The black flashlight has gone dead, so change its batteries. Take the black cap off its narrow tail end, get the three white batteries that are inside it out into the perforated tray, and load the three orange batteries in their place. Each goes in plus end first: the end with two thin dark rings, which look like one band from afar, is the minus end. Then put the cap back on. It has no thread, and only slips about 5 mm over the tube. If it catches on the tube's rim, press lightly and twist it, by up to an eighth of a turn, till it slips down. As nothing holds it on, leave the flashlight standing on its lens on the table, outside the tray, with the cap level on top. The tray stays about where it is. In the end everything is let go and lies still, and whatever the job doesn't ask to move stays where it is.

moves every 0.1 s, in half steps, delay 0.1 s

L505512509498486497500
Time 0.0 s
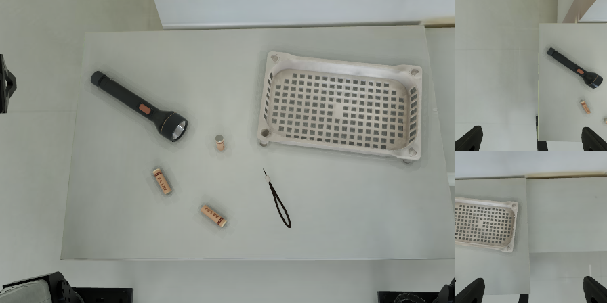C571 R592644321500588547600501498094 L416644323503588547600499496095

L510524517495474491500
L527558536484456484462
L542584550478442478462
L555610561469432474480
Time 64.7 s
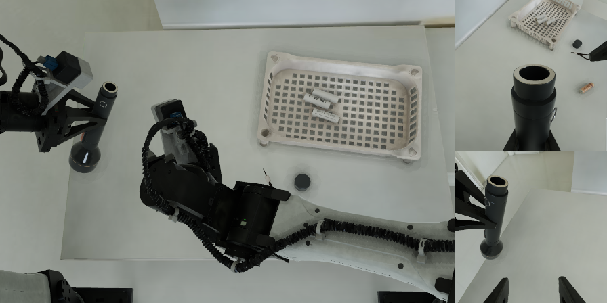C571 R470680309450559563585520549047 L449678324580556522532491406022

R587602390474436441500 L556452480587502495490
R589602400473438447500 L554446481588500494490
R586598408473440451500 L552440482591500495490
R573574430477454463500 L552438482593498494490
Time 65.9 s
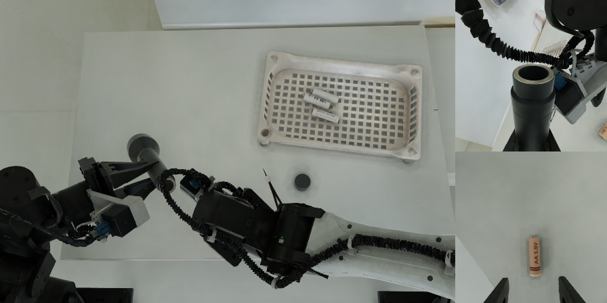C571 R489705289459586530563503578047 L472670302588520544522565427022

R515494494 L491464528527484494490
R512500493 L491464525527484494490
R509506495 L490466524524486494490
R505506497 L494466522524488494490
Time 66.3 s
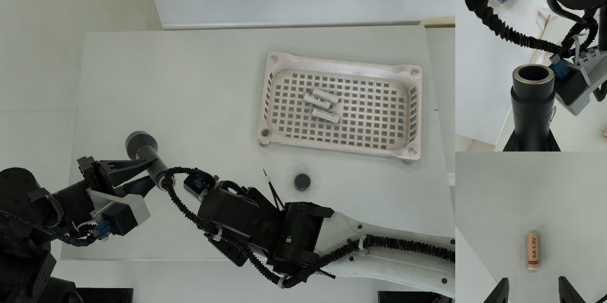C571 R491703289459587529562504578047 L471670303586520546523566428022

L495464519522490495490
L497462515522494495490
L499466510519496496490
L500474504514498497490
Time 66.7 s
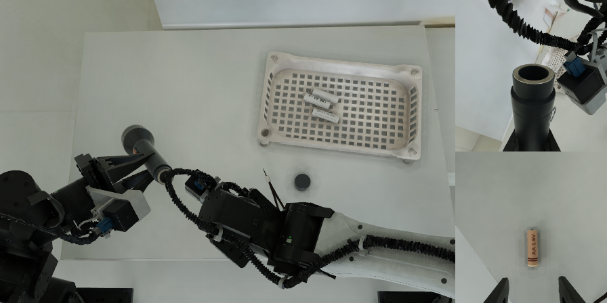C571 R491704288460587528562503579047 L471668306584516551528569433022

L501482502510500497490
L500488500506502499490
L500496500
hold
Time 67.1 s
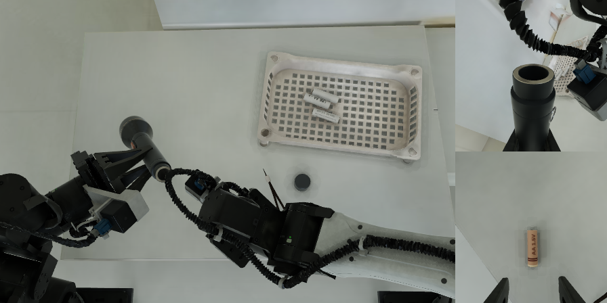C571 R491704288460587528562503579047 L471666306584512552529572437022

hold
hold
L503500496
L503500496
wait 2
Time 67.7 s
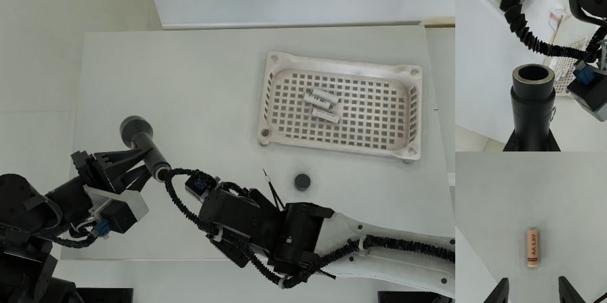C571 R491704288460587528562503579047 L471666306585512552529572437022

hold
hold
hold
hold
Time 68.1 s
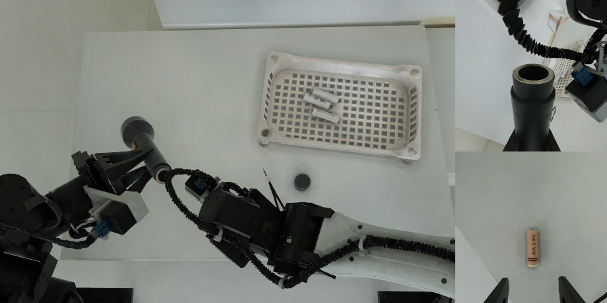C571 R491704288460587528562503579047 L471666306585512551528572436022

R490504503502500503500
R485510506503500505500
R480528509501500506500
R475544512501498506500
R479556512
R484560509500498500500
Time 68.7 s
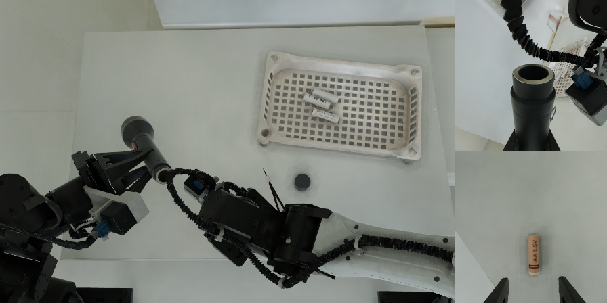C571 R490706289457586529562505578047 L471666306585512551528572437022

R486546508502498499500
R486536508
R490528506502498499500
R493526504
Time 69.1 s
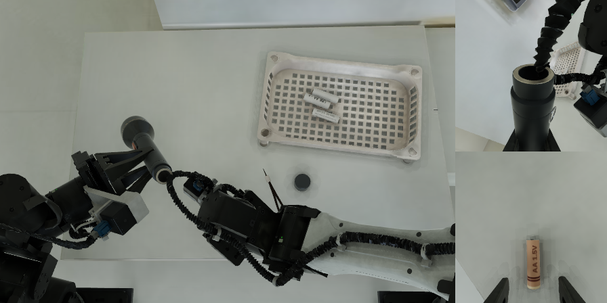C571 R489712290457586529562505578047 L471666306585512551528572437022

R495524503
R497522502
R499522503500500496491
R499520503499500494491
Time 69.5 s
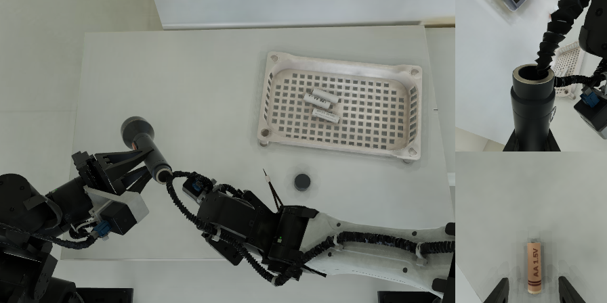C571 R488712290456585529562505578044 L471666306585512551528572436022

R500520500499498494482
R498516501498498497482
R497504502500498500482
R495498503501500502484
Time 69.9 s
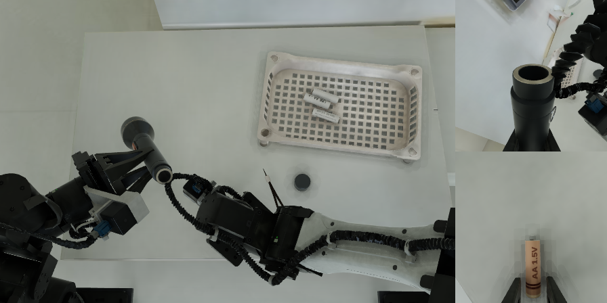C571 R489715290459587528562504579022 L471666306585512551528572436022

R495496503501500502487
R496498500501500502490
R496498500501500502490
R496498500500500500495
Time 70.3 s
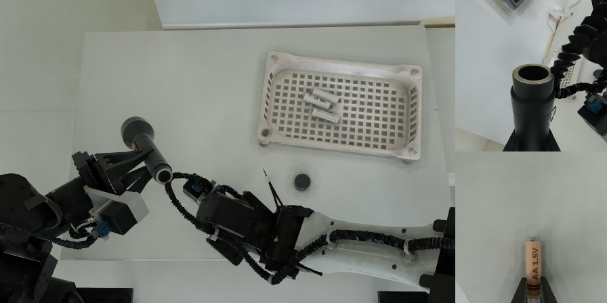C571 R489715290459586528562504579012 L471666306585512551528572436022

R496498500500500500495
R497498499500500500495
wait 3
R503492496497500499490
R508484493495502496490
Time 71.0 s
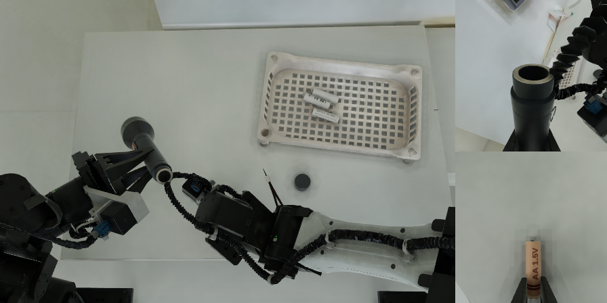C571 R488715290458586528562504579012 L471666306585512551528572436022

R513458486487506501490
R519432476479512507490
R528400464463524520490
R533372456451534532490
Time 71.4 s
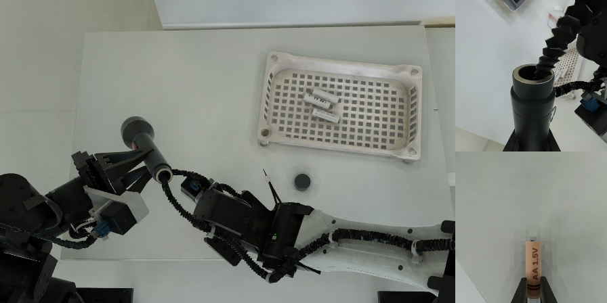C571 R489711288458588524563508578012 L471666306585512551528572436022

R532354455439540539490
R534354449433542540490
R525356450426540536490
R518356451423538534490
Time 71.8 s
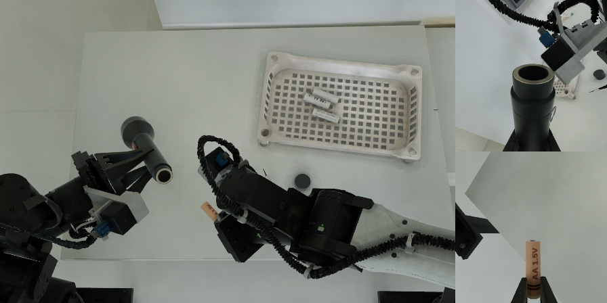C571 R490685284441580511570544557012 L471666306585512551528572436022

R500350459422534532490
R491346464422530532490
R480346468427526529490
R475348472429522528490
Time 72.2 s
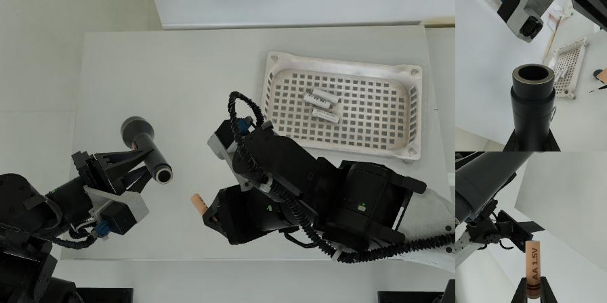C571 R486660282427568497565571528012 L471666306585512551528572436022

R475386484443514520490
R475430496455510514490
R486486503469504501490
R490514508480502497490
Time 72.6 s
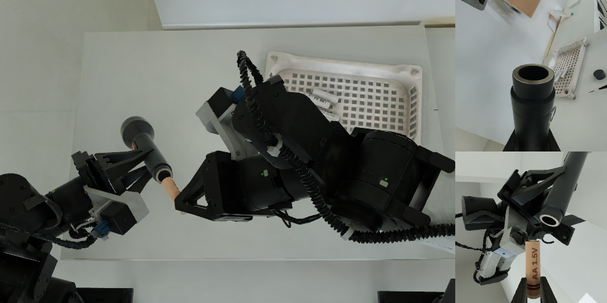C571 R480644283419557490557582510012 L471666306585512551528572436022

R498516508487502498490
R500510504491502500490
R503504501492500502490
R503502498494500501490
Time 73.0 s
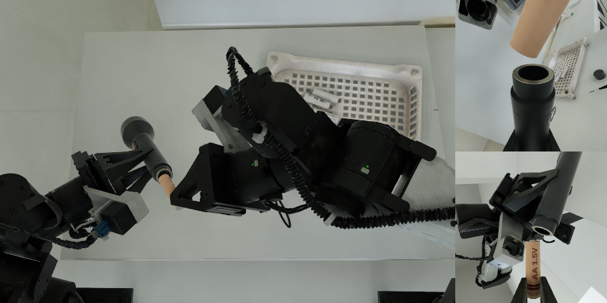C571 R479646284420558488558581506012 L471666306585512551528572436022

R502502499
R503502496
R503502496
R503500496
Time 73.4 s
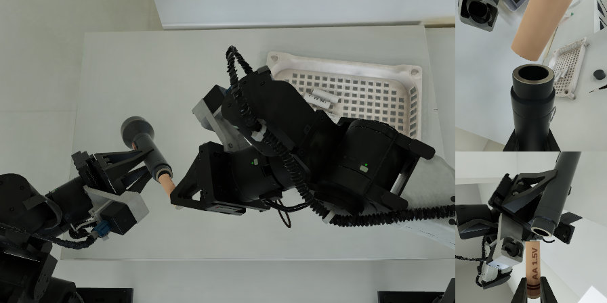C571 R479647285420559488558581505012 L471666306585512551528572436022

R503500498
hold
hold
hold
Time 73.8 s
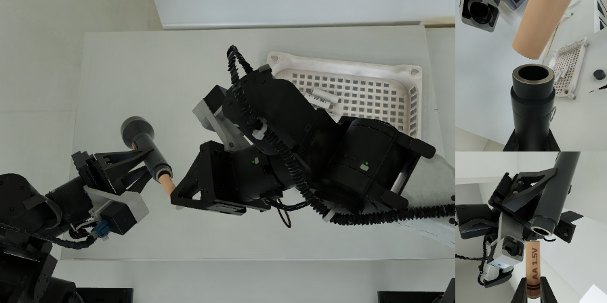C571 R479647284420558487558581504012 L471666306585512551528572436022

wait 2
R500494500
R500494500
R502496499
R502496499
R502496499
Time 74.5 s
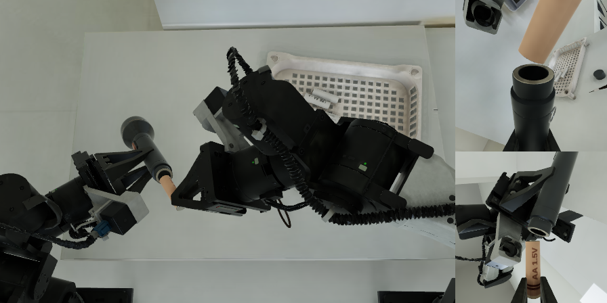C571 R479647284420558487558581503012 L471666306585512551528572436022

R502494499
R502494499
R502494499
R502496499
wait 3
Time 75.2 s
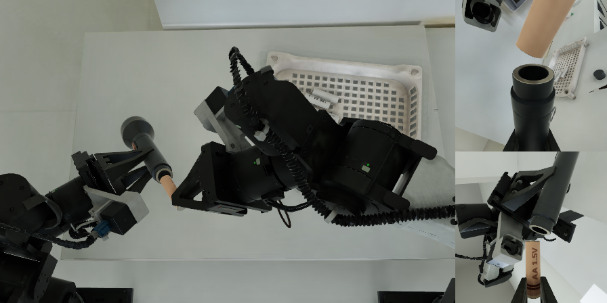C571 R479647284419558487558581503012 L471666306585512551528572436022

hold
R499500503
R498500505
R498500508
R497500511
R495504512
R492506511
R490508510
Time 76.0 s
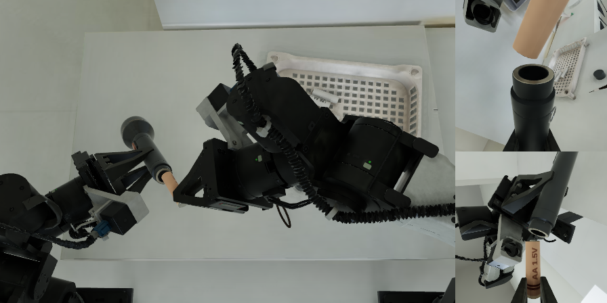C571 R480647285419558488558581503012 L471666306585512551528572436022

R489512509
R487514510
R487516510
R489516509
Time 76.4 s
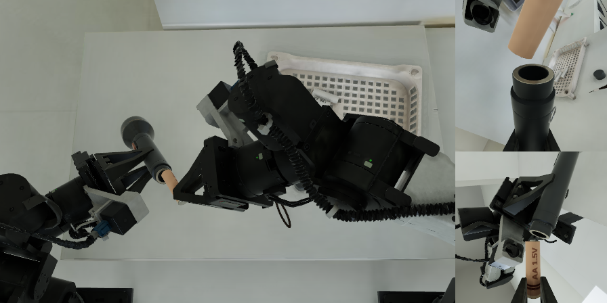C571 R480646286419557488557582503012 L471666306585512551528572436022

R490518506
R490518506
R490518506
R490520506
R491516505
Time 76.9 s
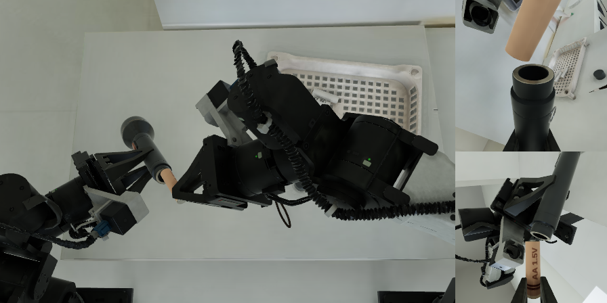C571 R479647286419557488557582502012 L471666306585512551528572436022

R495508503
R497502504
hold
hold
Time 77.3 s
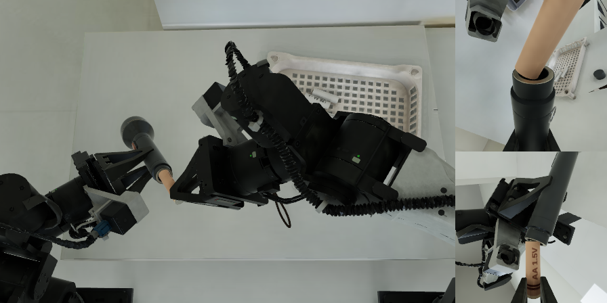C571 R479648287420558486558581503012 L471666306585512551528572436022

R499500503501502502490
R499502503
R500508500
R502516495497502499490
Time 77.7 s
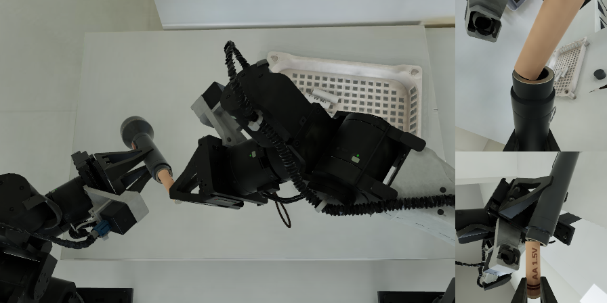C571 R478648287419558486558582503012 L471666306585512552528572437022

R505520493489502492490
R510518492483502486490 L503498496
R510514494472502479490 L503498496
R510512494461502471490
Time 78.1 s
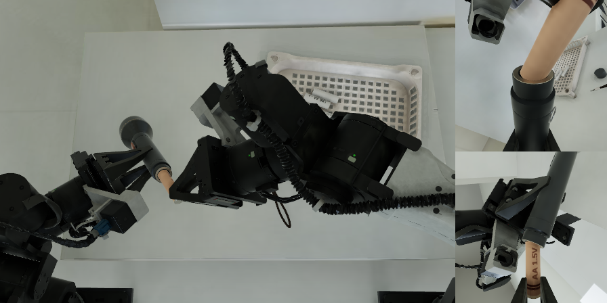C571 R478650287420558486558581502012 L471666306584513552528572437022

R511508491454502466490
R510508492454502466490
R509506495454502466490 L503498496
R507504496455502468490 L503498496
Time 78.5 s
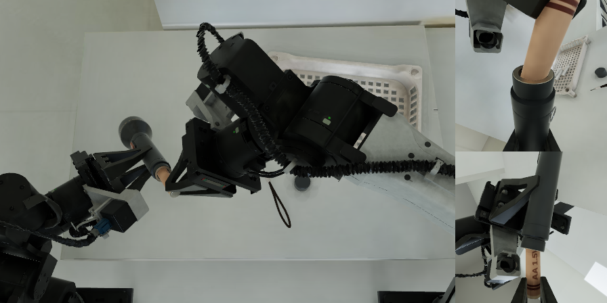C571 R477649289428564474569572488012 L470666306584513553529572436022

R501502502463504475490
R497496506471504482490
R502492499480504488490
R506488494484502493490
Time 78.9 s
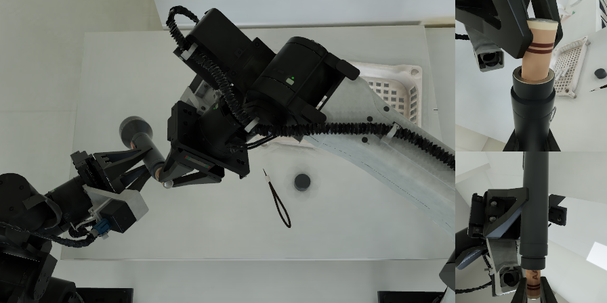C571 R475651292434567466575563480012 L471666306584513552529572436022

R509488491489502497490
R509488491492502498490
R509490491492502498490 L500504500
R509490491492502498490 L500504500
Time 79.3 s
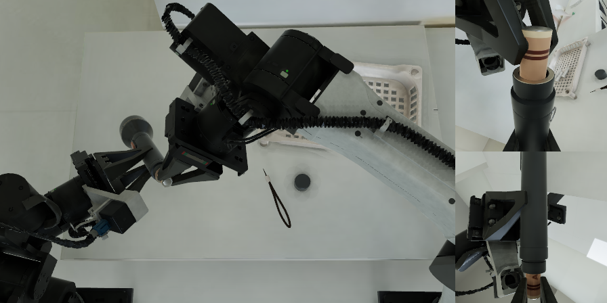C571 R474650292435567465575562478012 L471665306585512552528572437022

R509490491494502497490
R508492493495502498490
R505496497 L498504501
R503498498 L499504503
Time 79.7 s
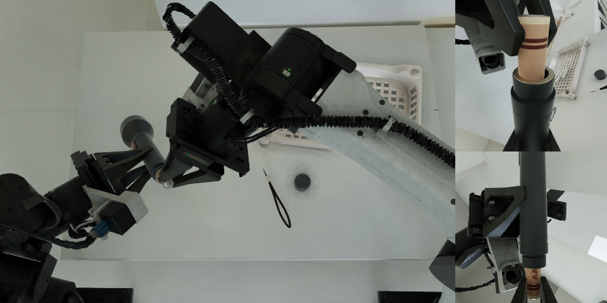C571 R475649291435567464576561477012 L471665306585512551528572437022

R503498498 L499504503
L498504501
hold
hold
L500504500
L500504500
hold
L499504503
L499504503
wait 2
R503500498502500499519
R505500497501500497519
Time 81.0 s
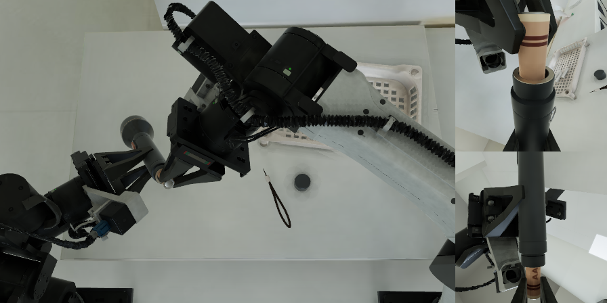C571 R475649291435566463576561476015 L471665306585512551528572437022

R513492495501500497515
R521486493500500496500
R535472497506500494500
R546462500513500495500 L500500500
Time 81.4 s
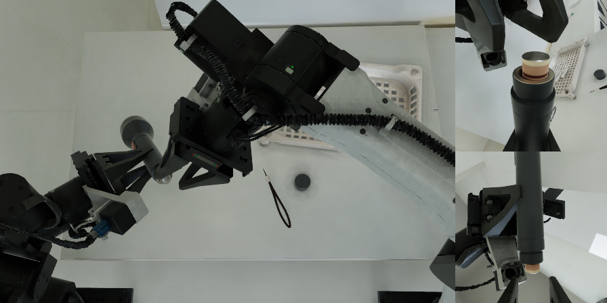C571 R476648291435567463576560475030 L471666306585512551528572437022

R558470509534502490500 L501496502498498497490
R566484516552502487500 L502492503497498495490
R575512527575506479512 L515486510490502487490
R580542538589510471512 L527478515481504478490
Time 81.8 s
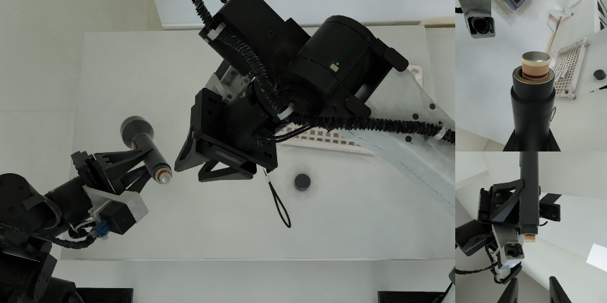C571 R487641292436574478577561482035 L471666306585512551528571435022

R576568547599512468507 L548472524469510469490
R563574552604512469500 L561462528462514461490
R555580558605512471500 L572456531458516457490
R553580562607514475500 L579450531456516454490
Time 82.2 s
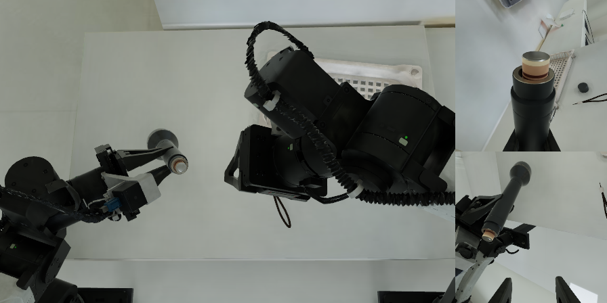C571 R500652292448585507585552499041 L479670307590515542529552419022

R549584564606514477500 L585450526457516455490
R547584561604514481500 L589456519457516455490
R542586559601516485500 L583466513462514461490
R539584554599516488500 L575478511467512466490
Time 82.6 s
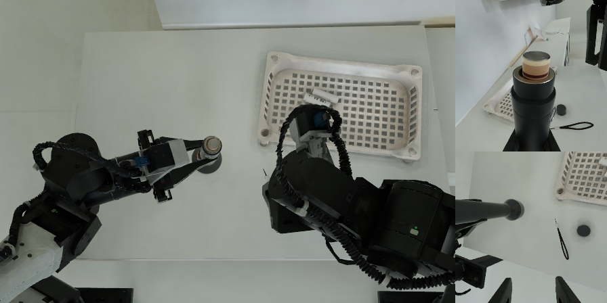C571 R514675294463580547593533518041 L494674309596513527524516404022

R536582549591516491500 L553490509480508472490
R533574543587516495500 L538496511492504477490
R528562537579514497500 L521500509501500481490
R525554529570512498500 L513506507506500485490
